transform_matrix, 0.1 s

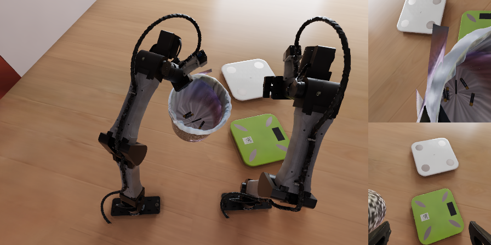R 269 -297 420, 72 -11 -69, -10 -99 6, 93. L 371 -10 363, 43 -51 -74, -89 -39 -25, 8. Camera -169 23 917, 54 -1 -84, -4 -100 -2
right matrix: 0.687 -0.103 0.719 0.269 -0.029 -0.993 -0.114 -0.297 0.726 0.057 -0.686 0.420; gripper: 0.093
left matrix: 0.163 -0.887 0.432 0.371 -0.765 -0.390 -0.512 -0.010 0.622 -0.247 -0.743 0.363; gripper: 0.008

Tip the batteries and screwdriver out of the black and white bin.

right matrix: 0.583 -0.148 0.799 0.257 -0.013 -0.985 -0.172 -0.304 0.812 0.090 -0.576 0.466
left matrix: 0.062 -0.863 0.501 0.376 -0.838 -0.318 -0.444 -0.027 0.543 -0.392 -0.743 0.368; gripper: 0.000
